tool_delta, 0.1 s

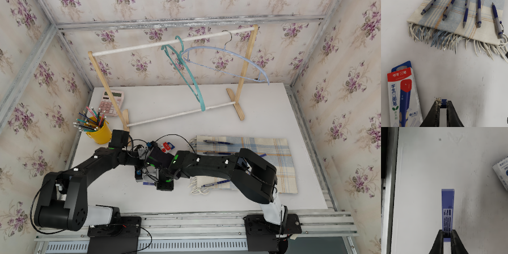R -153 858 281, -46 89 -4, -8 0 100, 10. L -166 842 376, 73 65 20, 29 -3 -96, 10. Camera 923, -2 84 54, 100 2 0

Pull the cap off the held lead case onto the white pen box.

R488446530499458505490 L501433539526494480495
